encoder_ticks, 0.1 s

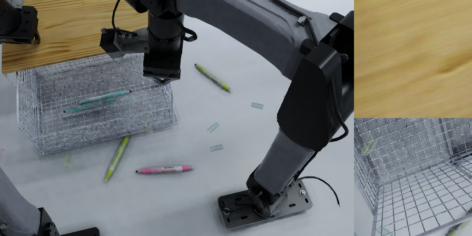R joints 32 91 89 -77 5 -41, 277 -68 205, 19 4 -98, 94 -30 17, 60. L joints -2 106 102 -64 6 14, 431 202 199, 36 -11 -93, -30 -96 -1, 27. Camera -124 -4 703, 48 -11 -87, -23 -97 0
2415,3089,3066,1172,2101,1581,60,2030,3255,3209,1318,2118,2210,27

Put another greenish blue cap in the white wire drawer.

2362,3025,3014,1130,2070,1578,60,2033,3265,3199,1325,2120,2205,27
